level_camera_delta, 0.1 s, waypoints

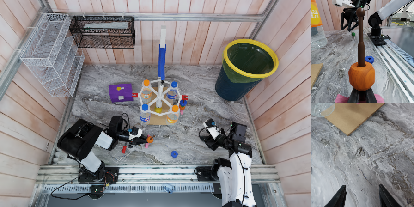R 268 853 310, -49 68 54, 76 3 65, 46. L -37 865 281, 98 14 -16, -16 -1 -99, 8. Camera 947, 1 86 50, 100 -1 0

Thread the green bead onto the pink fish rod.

R540500490497511499501 L499500501501500500492
